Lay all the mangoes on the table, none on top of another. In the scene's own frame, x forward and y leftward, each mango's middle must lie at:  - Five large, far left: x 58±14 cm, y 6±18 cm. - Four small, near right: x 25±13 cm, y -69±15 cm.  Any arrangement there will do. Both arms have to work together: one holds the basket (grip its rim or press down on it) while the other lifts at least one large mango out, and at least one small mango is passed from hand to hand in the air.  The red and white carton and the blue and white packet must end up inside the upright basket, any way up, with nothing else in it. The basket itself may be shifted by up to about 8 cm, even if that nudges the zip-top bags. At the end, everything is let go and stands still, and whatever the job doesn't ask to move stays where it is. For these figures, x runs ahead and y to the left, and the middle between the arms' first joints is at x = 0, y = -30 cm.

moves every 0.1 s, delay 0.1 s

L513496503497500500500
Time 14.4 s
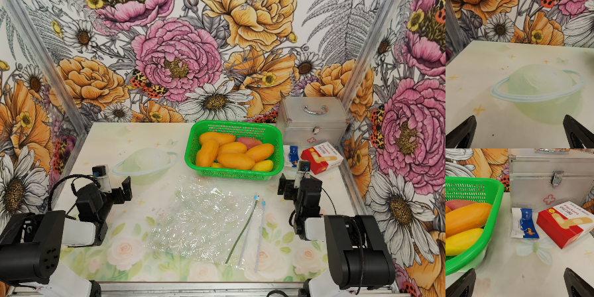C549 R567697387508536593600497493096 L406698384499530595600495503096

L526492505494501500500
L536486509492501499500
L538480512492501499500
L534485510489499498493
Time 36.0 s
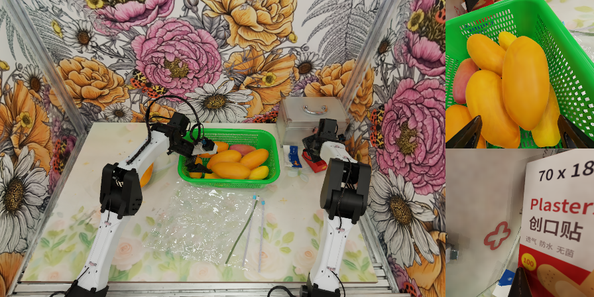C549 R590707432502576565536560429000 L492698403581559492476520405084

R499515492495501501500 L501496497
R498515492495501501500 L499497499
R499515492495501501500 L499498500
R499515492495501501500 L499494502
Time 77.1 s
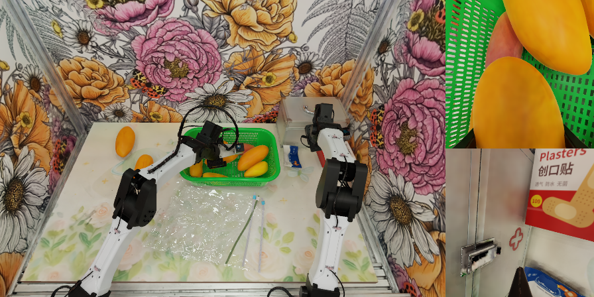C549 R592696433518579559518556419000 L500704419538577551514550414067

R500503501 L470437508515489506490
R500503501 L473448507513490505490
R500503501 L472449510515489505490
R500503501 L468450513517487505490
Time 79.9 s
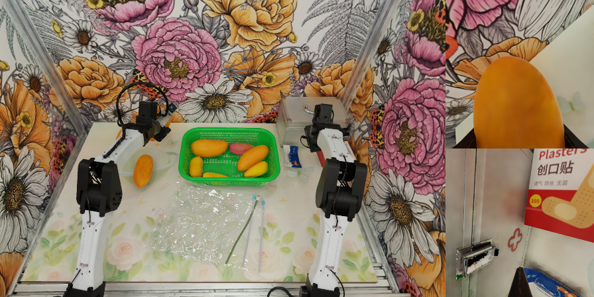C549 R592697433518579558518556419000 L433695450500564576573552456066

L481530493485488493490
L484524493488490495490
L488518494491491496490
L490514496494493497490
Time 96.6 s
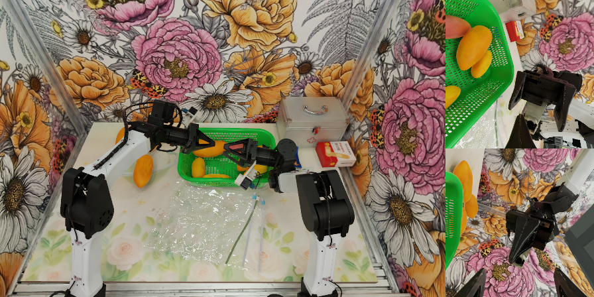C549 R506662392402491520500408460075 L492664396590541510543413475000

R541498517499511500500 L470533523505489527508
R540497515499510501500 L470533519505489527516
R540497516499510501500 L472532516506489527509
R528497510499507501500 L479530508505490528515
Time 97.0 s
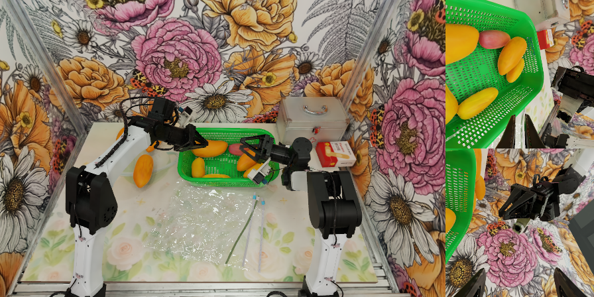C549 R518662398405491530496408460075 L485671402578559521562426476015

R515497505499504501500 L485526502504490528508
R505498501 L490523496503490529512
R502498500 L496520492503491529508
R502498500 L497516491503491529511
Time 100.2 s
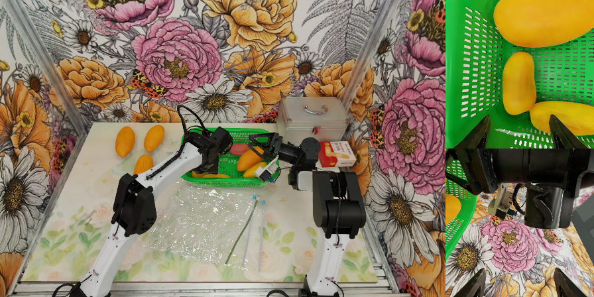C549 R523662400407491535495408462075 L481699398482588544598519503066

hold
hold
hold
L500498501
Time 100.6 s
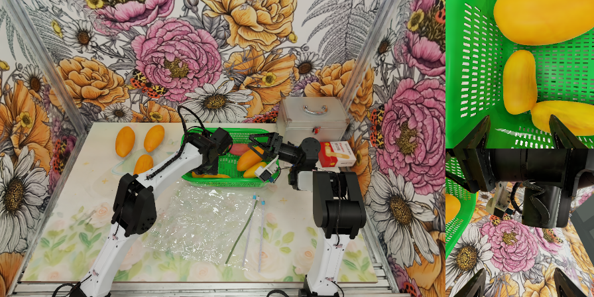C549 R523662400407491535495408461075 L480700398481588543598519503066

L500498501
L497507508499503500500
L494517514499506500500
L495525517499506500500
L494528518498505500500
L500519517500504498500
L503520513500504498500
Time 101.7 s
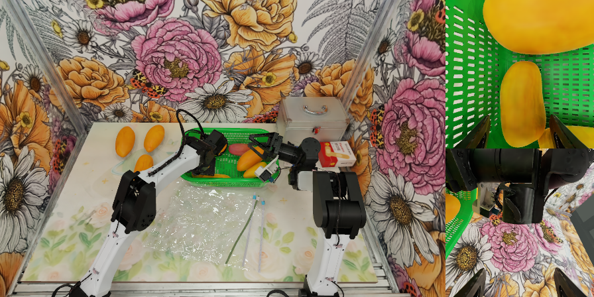C549 R523662400407491535495408461075 L477709404482588544598521499066

L501517508
L502515508499502498486
L501514508499502498486
L501513508499502498492
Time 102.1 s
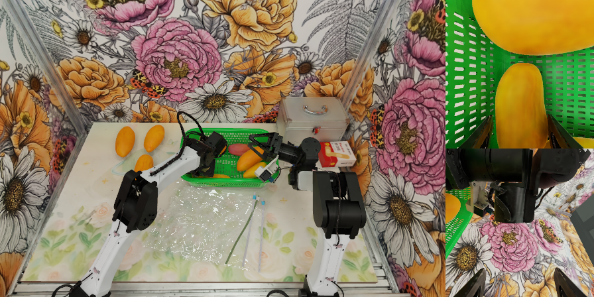C549 R523662400407491535495408461075 L477712405482588544598521499052

L501513506
L502513504
L502511503
L502510503
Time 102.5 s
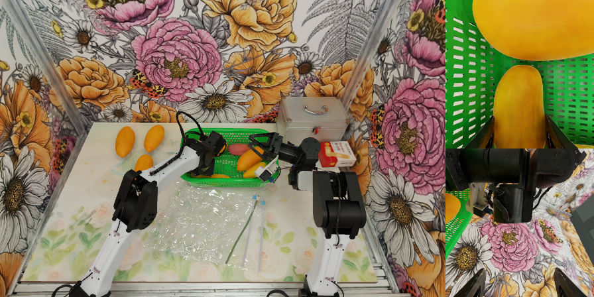C549 R523662400407491535495408461075 L477713406482588544598521499052

L502509503
L502509503
L502508502
L503504502
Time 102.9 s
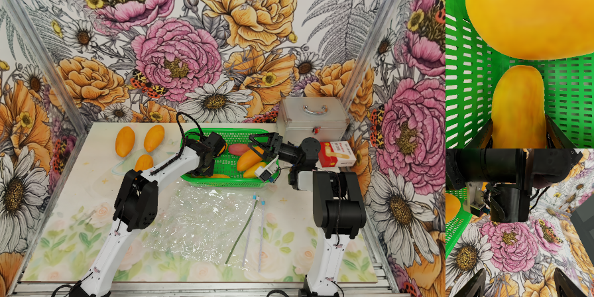C549 R523662400407491535495408461075 L476715406482589543598521498052

L504500501
L504498501
L503497501
L502498501
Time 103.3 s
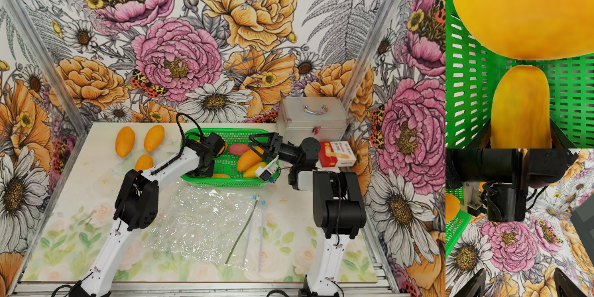C549 R523662400407491535495408461075 L477715406484589542598519497052

hold
hold
hold
L499499500501499500460
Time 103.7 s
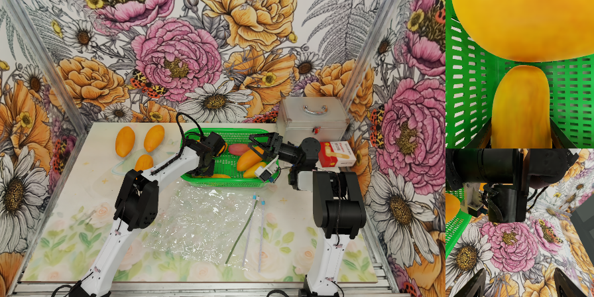C549 R523662400407491535495408461075 L477715406484589543598519497052

L499499500501499500460
L499499500501499500460
L498499499500499501460
L499493498500500500460
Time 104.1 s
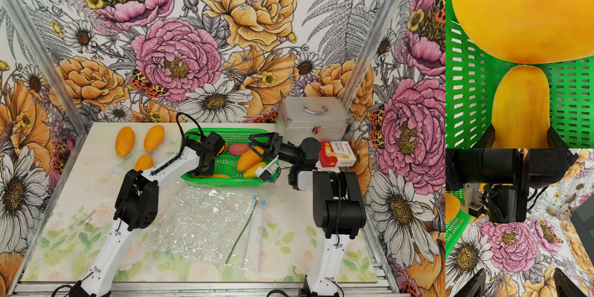C549 R523662400407491535495408461075 L477715407484589543598519497043

L499487497
L503475496499501494490
L507462496499503489490
L513453497500505481490
L517444499501506475490
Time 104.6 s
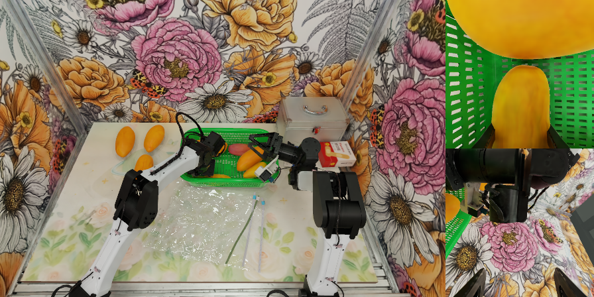C549 R523662400407491535495408461075 L479713405490591540599514495043

L518442500502507471490
L520449500501508470490
L523457497499509470490
L526460495499511470490
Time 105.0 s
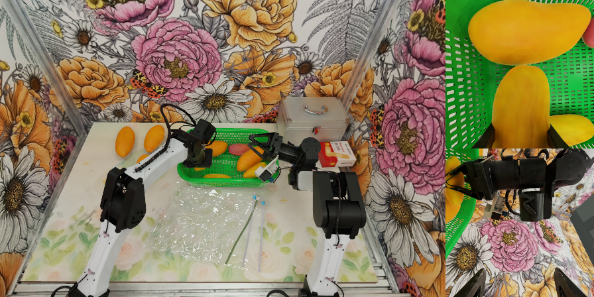C549 R523662400407491535495408461075 L482701406511590541599491492043

L527457491498512470490
L527451488497512470490
L528444485497513469490
L528441480496513469490
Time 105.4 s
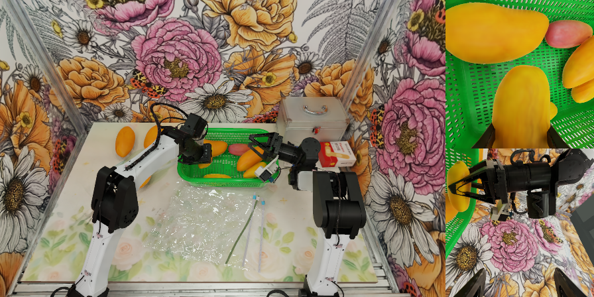C549 R523662400407491535495408461075 L487695404536587534593467486043

L528440476495514470490
L528440472494514470490
R497499496494499502500 L529443470492514471490
R493498491489498504500 L530444469492514471490
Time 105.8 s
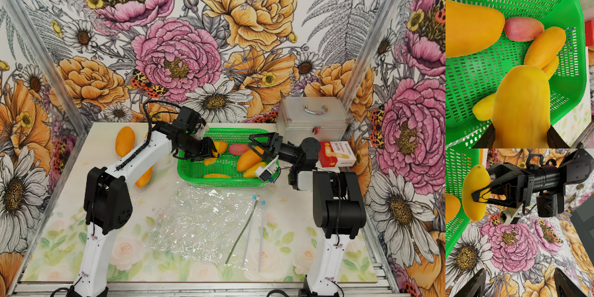C549 R523662400407491535495408462075 L493684399559577524580444480043

R494498492489498504500 L523453476495511477490
R493498493488498505500 L523453478496510478490
R494499495487498505500 L522454479497509479490
R494501495487498505500 L522455479497509479490
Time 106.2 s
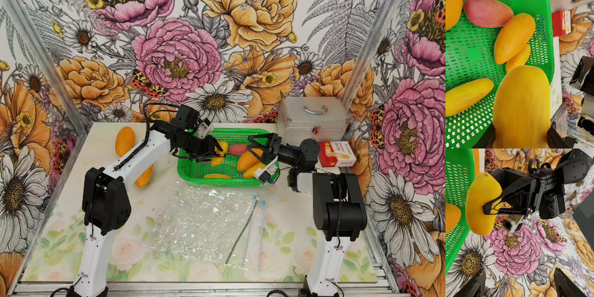C549 R522662397406491534499404472075 L500677394575565511566427481043

R495499496490499504500 L517460482498508483490
R496498495492499504500 L515461484499507484490
R498497494493499504500 L513463485500506485490
R499497494493499504500 L513463485501506485490
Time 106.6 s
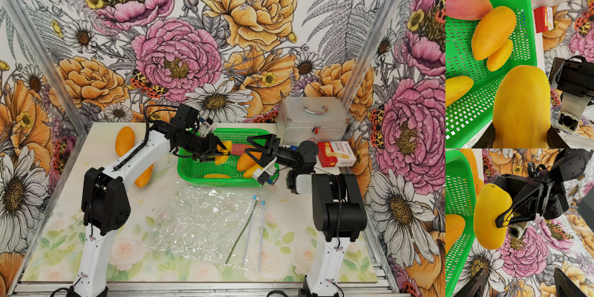C549 R521663396406492534502402480075 L503673392582557507558420482043

R499497495494499503500 L512464485501506486490
R499496495495499503500 L512463486502506486490
R499496495495499503500 L511463486502506487490
R499497495495499503500 L510464485502506487490
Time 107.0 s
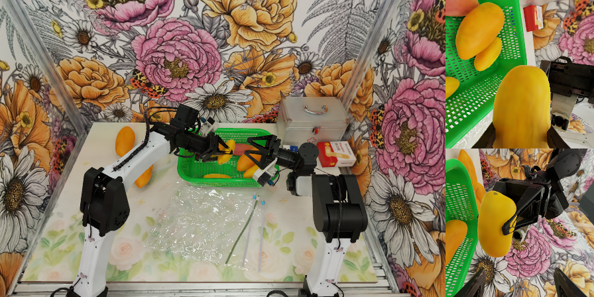C549 R521663395406491534504401486075 L505671391586551504551416483043

R499498496496499503500 L509465486502505488490
R499497497497499502500 L507468486503505490490
R499497498 L506469488503504492490
R499498498 L505471489504504493490
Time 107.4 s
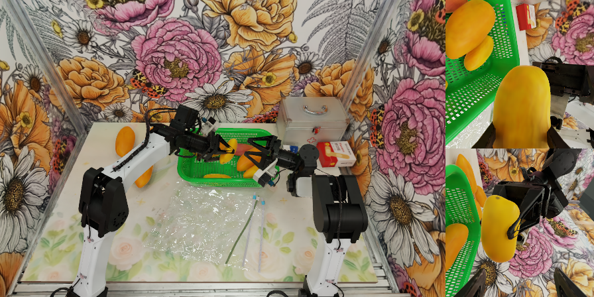C549 R521663394406491534506401490075 L507669390589546503546413484043

R499498498 L504472489503504494490
R499498498 L503472489504504494490
L503472489504504494490
L503475490503504494490
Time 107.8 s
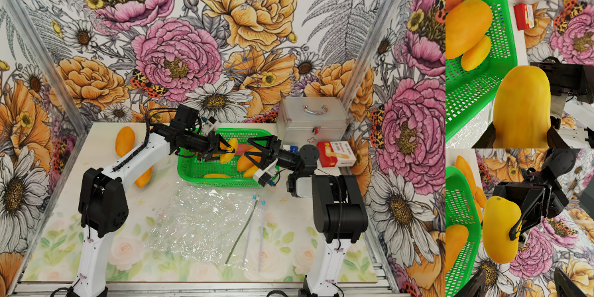C549 R521663393406491533507401491075 L507667389589545502545412483043

L502483493502503496490
L501495497
L500505500
L500507501
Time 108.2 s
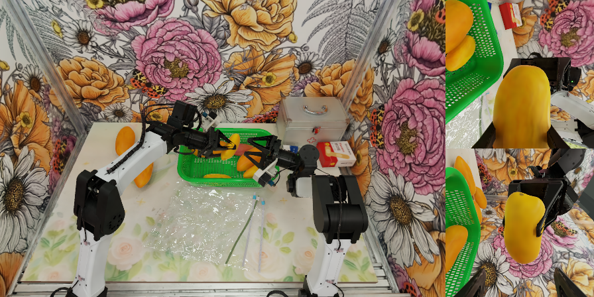C549 R521662393406490533507401491075 L508660387591540501540411478043

L500507502
L500507502
L500506502
L500506502
L500506502
L500506502
L500506501
R490498502 L500506502
R482496504 L500505502
R478495506 L500504501
R481494508
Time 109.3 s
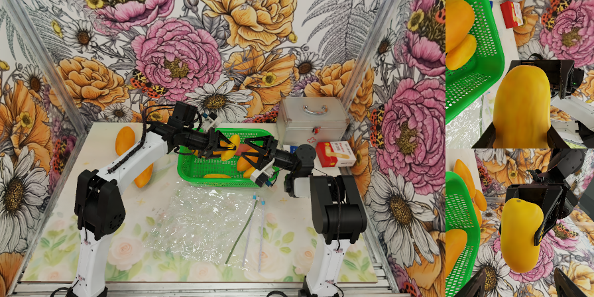C549 R517662392406491531507401491075 L508662387591541500540411480043

R487493511502503500500
R490492511502503500500 L500498501
R492492510502503500500 L500498501
R493493509 L500498501
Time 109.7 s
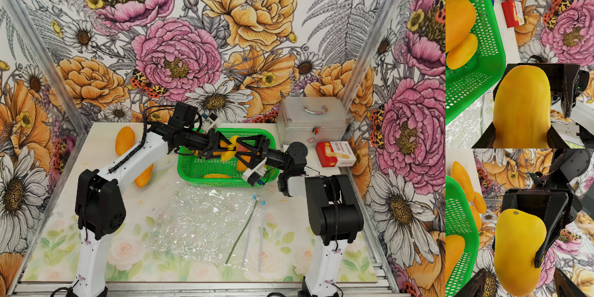C549 R511662393406491532507401492075 L508662387591541500541411480043

R494493508 L500498501
R493492508 L500498501
R492491508 L500498501
R494491507 L500498501
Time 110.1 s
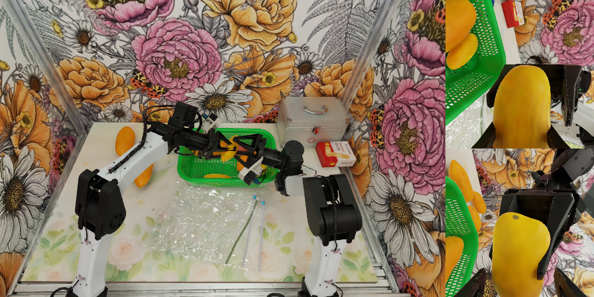C549 R508662394406491532507401492075 L508662387591541500541411480043

R498493506 L500498500
R500494506 L500498500
R501494506 L500498500
R501493505 L500498500
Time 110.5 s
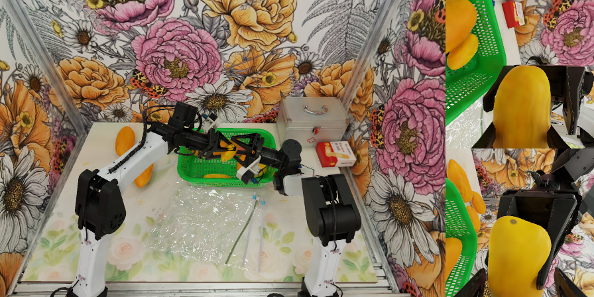C549 R507662394406491533507401492075 L508662387591542500541411480043

R501493505 L500498500
R501494504 L500498500
R501497503 L500498500
R501499502 L500498500
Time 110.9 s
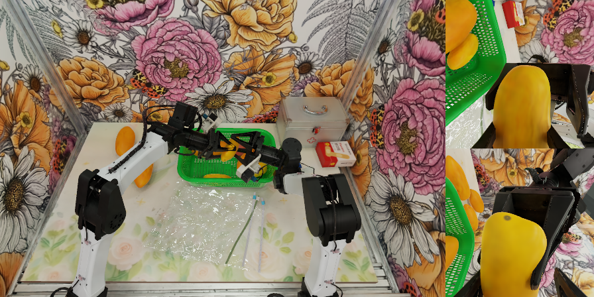C549 R507660395406491533507401491075 L508662387591542500541411480043

L500498500
hold
L500498500
L500498500
hold
R500502500500500500460
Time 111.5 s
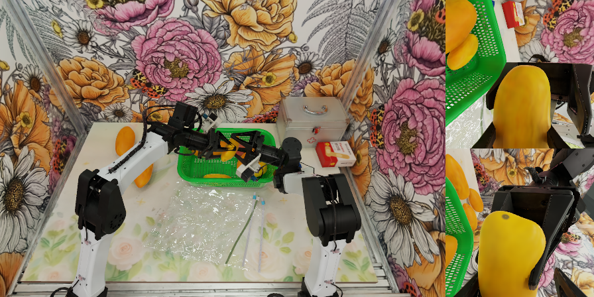C549 R507660396406490533507401490075 L508662387591542500541411480043

R500504500500500500460
R499503500501500500460
R499502499501499500460 L498505499
R499503499501499500460 L498505499
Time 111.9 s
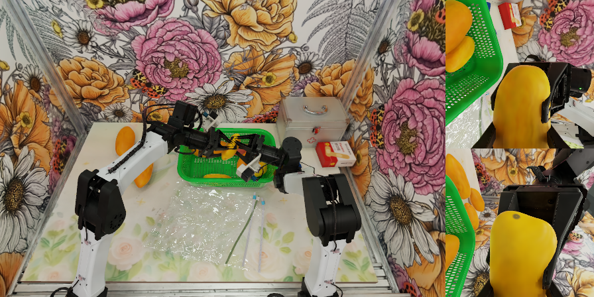C549 R508660396406491534506401491043 L508661387592540501539411478043

R499503499501500501460 L498505499
R499503499 L498505500
R499503499 L498505500
R499503499 L498504499499499501530
R500503499 L498504499499499501530
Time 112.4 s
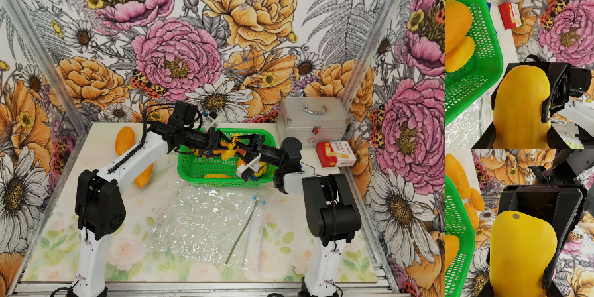C549 R508660396406491534506401491043 L508661387592540501539411478045

R499503499 L499504499499500501526
R499506500 L500497499
R504508498 L492492499
R510509495496500499490 L485488500
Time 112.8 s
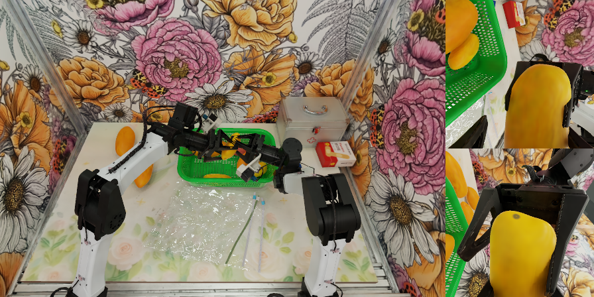C549 R508659396406489533507401488043 L508663387591542500541411480072

R517513488492502496490 L477490500506502502500
R521515480489504493490 L470491502512503504500
R521513473486507489490 L476499505519504507500
R515510469485509487490 L487508504524506509500
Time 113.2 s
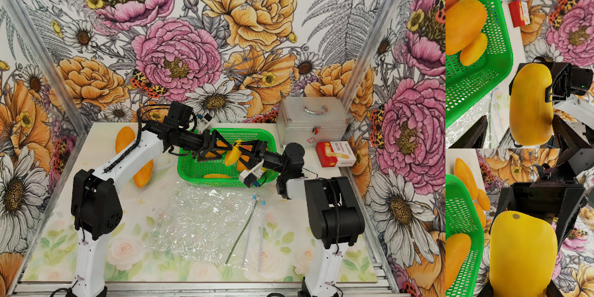C549 R513664391408497538503400498043 L500663388588547503546415476072

R509516470482511486490 L499517503526508511500
R508528473479513486490 L506524503526509513500
R510538475475514486490 L508524506526509513500
R512542474474515486490 L509526510526509514500
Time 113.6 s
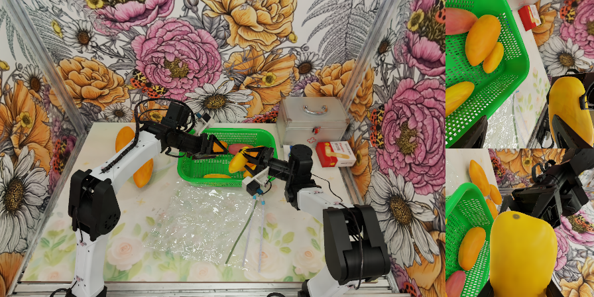C549 R515665382414512549492401511043 L500669389582556509554429455072

R517542475475515486490 L506529517525509515505
R520541474476515485490 L504531523525509515505
R523542475475514485490 L502531532525509516508
R526543474475513485490 L500528537524509516506
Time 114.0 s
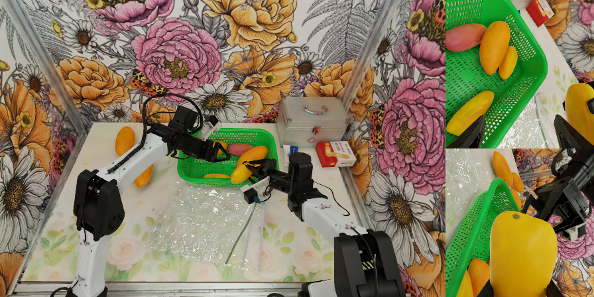C549 R520673377424530558485406530043 L500676392575565515558447439077

R529544473475513486490 L496520537525510516507
R531545472475512486490 L492517534524510516500
R533544473475512486490 L487516528523511517505
R536541475475512486490 L485515525523511517500
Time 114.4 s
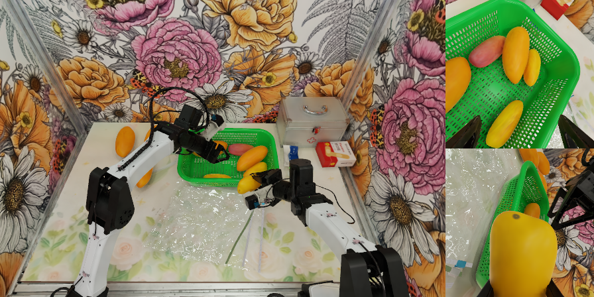C549 R529685372440554559479418553043 L498682402564572526559475423086

R537537477476512486490 L483515522523511517500
R536531479477511486490 L481515521522511517500
R536525484477510486490 L479515519522511517500
R536522487477510487490 L480508518523512517500
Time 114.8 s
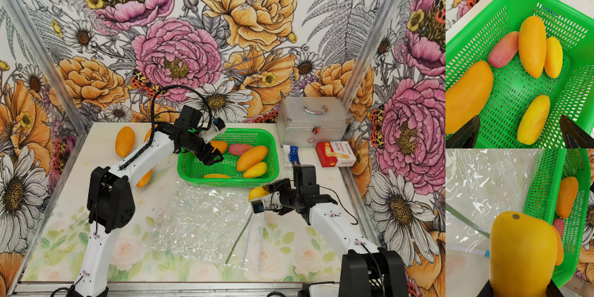C549 R539694368455571554478433570043 L493687406555577532553497415088

R537523488476509487490 L480501517525512516500
R537522487475509487490 L481490517526512515500
R537519488474508487490 L482485518527512515500
R537516489474508488490 L483483521527513515500
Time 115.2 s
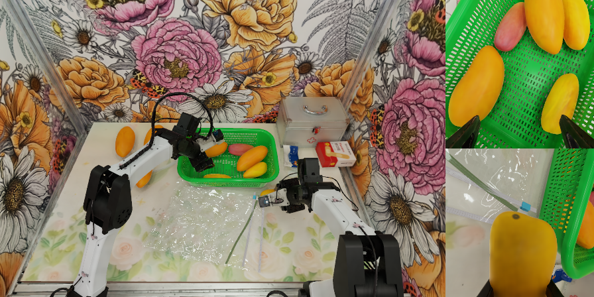C549 R550700368472586543480451585043 L486694407544581539541520411088

R538515489474508488490 L483490523526512516500
R537515488474508488490 L484496524525512516500
R536516487474507488490 L489503527522511515500
R532516486475506489490 L495505530519509512500
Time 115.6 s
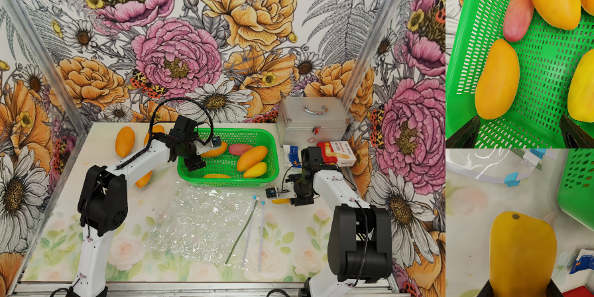C549 R562704371489596527485471595043 L480696411536580549525543413088

R525513484478505492490 L500502529516507508500
R519512482481504494490 L502505522511505504500
R514511481484503496490 L503507516506503502500
R511510483486503497490 L503505513504502500500
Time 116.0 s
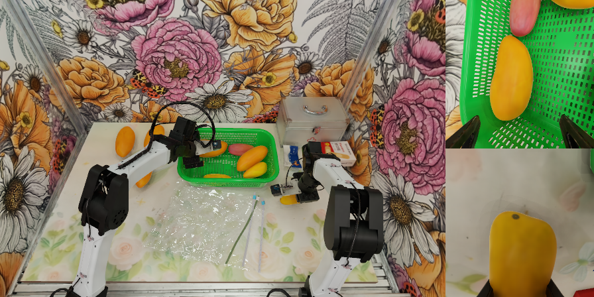C549 R571709373501599514488486598043 L478696416532576556514555418088

R509509485488503498490 L503504511503501499500
R508507486489502499490 L503504511503501499500
R504503486491501501490 L503504510503500498500
R502504486491501501490 L503503509
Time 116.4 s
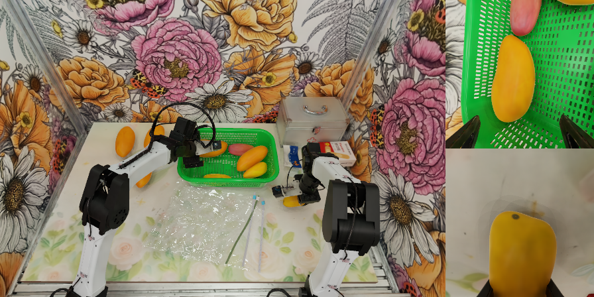C549 R574712372506599508491492599043 L478697417532575557513557419088

R501505486492501502490 L503500506
R500507487492500502490 L503497503
R500508487492500503490 L502496501
R499506488493500503490 L501498500
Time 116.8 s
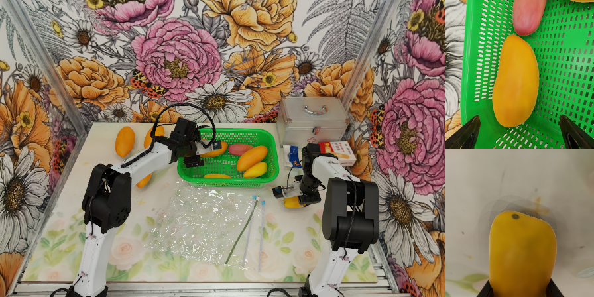C549 R575714372507600506492494600043 L479698419532574559514558420088

R499503487493500503490
R498501487494500503490
R498501487493500503490
R498501487493500503490
R498501487493500503490
R498500488494499503490
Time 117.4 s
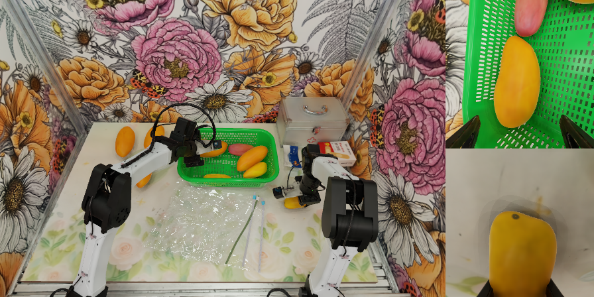C549 R575715372508600505492496600043 L479698419532574559514558420088

R497500490495499503490
R497499493497499502490
R497499496
R498500498
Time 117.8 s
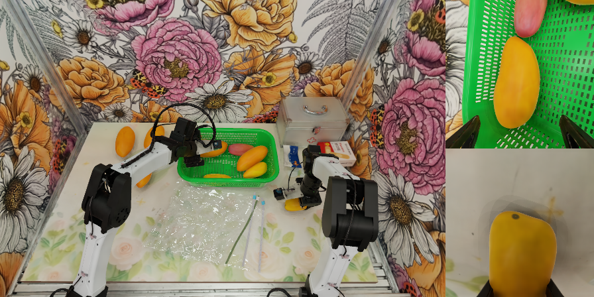C549 R575715369506600501493500600043 L479698419533574559514558420088

hold
hold
hold
hold
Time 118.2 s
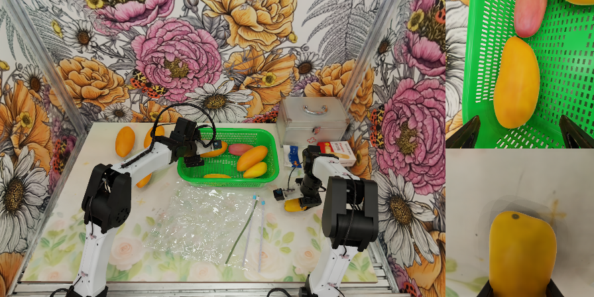C549 R575715369505600500492501600043 L479698419533574559514558420088

L502506507503496505500
L504514515507492510500
L506521523508491511500
L507527524506492510500
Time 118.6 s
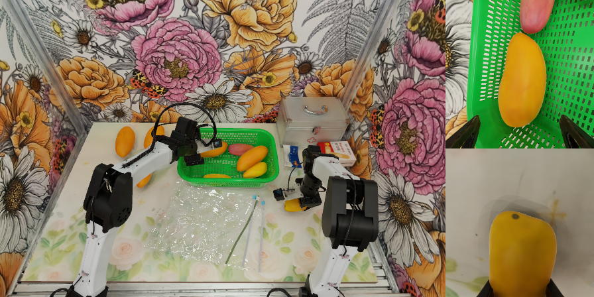C549 R575715369505600500492501600043 L478698422528573563514561422088

L505525519504494507500
L502518517503496505500
L502511515503497503500
L503507513503498502500
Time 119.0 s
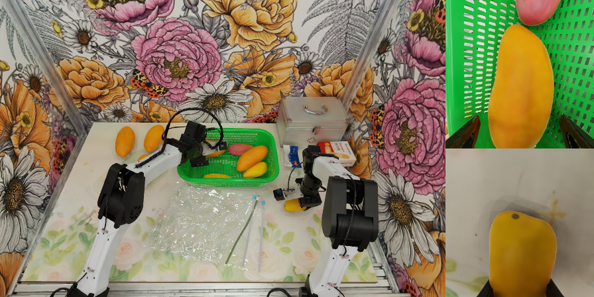C549 R575715369505600500492500600043 L481705428521572566514564425088

L502510510502498502500
L501513508
L502514508
L501512506
